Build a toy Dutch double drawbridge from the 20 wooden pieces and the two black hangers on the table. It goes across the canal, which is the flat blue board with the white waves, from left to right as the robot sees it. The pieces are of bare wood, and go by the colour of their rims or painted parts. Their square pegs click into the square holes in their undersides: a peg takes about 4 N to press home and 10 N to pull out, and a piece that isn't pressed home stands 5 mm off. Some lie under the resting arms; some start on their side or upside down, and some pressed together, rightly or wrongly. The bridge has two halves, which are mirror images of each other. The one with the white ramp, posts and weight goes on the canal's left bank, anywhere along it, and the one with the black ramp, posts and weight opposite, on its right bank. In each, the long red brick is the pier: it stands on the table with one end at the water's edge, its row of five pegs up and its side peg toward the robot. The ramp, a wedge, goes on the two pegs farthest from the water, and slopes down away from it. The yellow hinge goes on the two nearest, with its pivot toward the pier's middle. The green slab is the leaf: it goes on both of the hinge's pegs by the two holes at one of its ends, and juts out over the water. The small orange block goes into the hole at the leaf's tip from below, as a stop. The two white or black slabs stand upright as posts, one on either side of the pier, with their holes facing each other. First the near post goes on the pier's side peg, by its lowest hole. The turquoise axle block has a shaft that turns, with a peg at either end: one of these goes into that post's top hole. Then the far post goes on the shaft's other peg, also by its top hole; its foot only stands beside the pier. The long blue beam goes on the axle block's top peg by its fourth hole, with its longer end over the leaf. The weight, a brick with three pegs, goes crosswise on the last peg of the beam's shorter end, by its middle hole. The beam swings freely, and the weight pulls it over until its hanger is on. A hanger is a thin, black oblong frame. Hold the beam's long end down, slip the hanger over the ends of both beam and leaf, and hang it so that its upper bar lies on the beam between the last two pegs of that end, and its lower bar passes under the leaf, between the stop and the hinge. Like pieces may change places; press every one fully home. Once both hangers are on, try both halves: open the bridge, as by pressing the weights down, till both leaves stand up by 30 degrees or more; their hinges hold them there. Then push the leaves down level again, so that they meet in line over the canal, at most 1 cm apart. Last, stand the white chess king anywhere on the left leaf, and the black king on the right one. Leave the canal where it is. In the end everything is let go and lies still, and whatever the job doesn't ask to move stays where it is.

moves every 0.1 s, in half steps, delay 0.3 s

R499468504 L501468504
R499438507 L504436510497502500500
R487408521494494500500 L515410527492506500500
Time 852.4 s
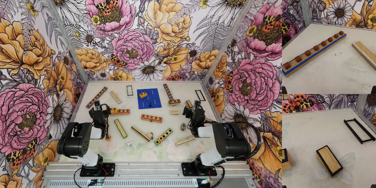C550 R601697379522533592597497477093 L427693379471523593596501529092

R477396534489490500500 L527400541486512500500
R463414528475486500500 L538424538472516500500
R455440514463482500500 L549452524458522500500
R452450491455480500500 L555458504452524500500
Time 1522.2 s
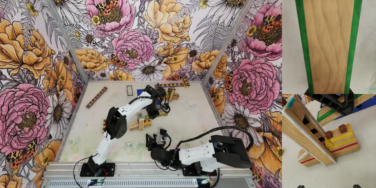C550 R520700324465533587588544518054 L523694355506600497525496403031

R508486506508512509500 L482506501501498510490
R508490503507510507500 L480506497501498510490
R508492503507510504500 L480506497500498511490
R508492503507508504500 L480506497500498511490
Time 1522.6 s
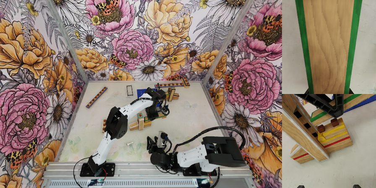C550 R521700324467531589587546517054 L522696356504600499525498403031

R506492503507508504500 L479506496500498511490
R506494503507508504500 L479506496500498511490
R507494501506508503500 L479506496499498510490
R508496503506508503500 L479506496499498510490
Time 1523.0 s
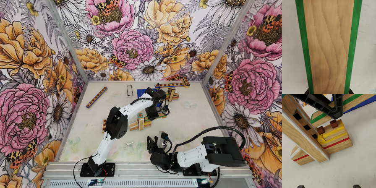C550 R521700324467530590587547516054 L522696356504600499525498403031

R508496503506508503500 L479506496499498510490
R508496503507508501500 L480506494499500510490
R508496503507508501500 L480506494499500510490
R508496503507508501500 L480506494499500510490
R508496503504508501500 L482506493499498510490
R508498503506506500500 L482506493499498510490
R510498501506506500500 L482506493499498510490
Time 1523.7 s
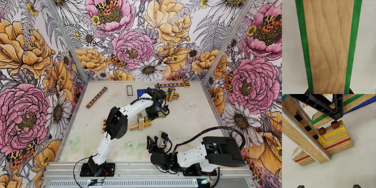C550 R520700324467529590587547516054 L522696356504600500525499403031

R508496503506506500500 L480506494499498510490
R508498503506506500500 L480506494499498510490
R507498501506506500500 L483504494497498508490
R507498501506506500500 L486502494499498507490
R508498503506506500500 L486502494499498507490
R508496503506506500500 L486502494499498507490
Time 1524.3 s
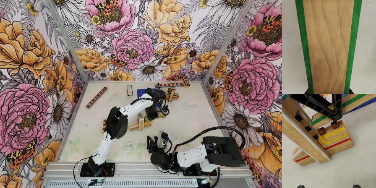C550 R520700324467529590586547516054 L521697356503600500525499403031

R510498501506506500500 L486502494497498506490
R507498501506506500500 L486506494500498506490
R510498501506506500500 L483510494
R508498503506506500500 L482510493503498506490
R508498503506506500500 L482502496504496504490
R507496501506506500500 L486492500507496501490
R508498500506506500500 L489492500
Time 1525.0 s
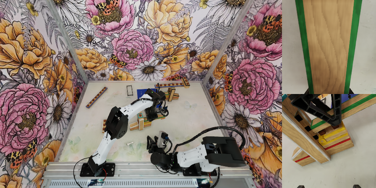C550 R521700324467529590586547516054 L520700355500600498525498403031

R510498501506506500500 L489492500
R508498503506508500500 L490492499
R508498503506506500500 L490492499
R510498501506506500500 L490492499
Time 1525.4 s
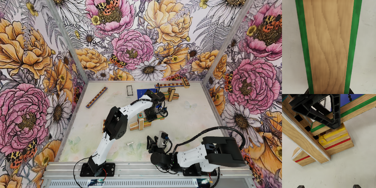C550 R520700324467529590586548516054 L519700355500600500525500403031

R508498503506506500500 L490492499
R508498503506508500500 L490492499
R507498501506506500500 L492492497
R508498503506506500500 L496490499
R508498503506506500500 L496488499
R510498501506506500500 L497488500
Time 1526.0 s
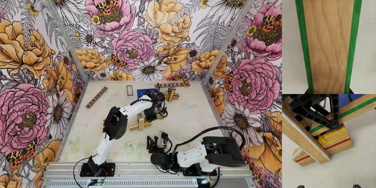C550 R520700324467529590586548516054 L518700355499600500525500403031

R510498501506506500500 L497488500
R510498501506506500500 L497488500
R507498501506506500500 L497488500
R507498501506506500500 L497488500
R507498501506506500500 L497488500
R507496501506506500500 L497488500
R507496501506508500500 L499490499
R507498501506506500500 L499492499
R507498501504506501500 L501496499
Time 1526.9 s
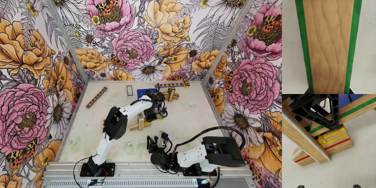C550 R521700324467529590586548516054 L518700355499600501526501403031

R507498501503506500500
R507498501504506501500 L503498497
R506498500503506500500 L503498497
R506498500503504500500 L504498499
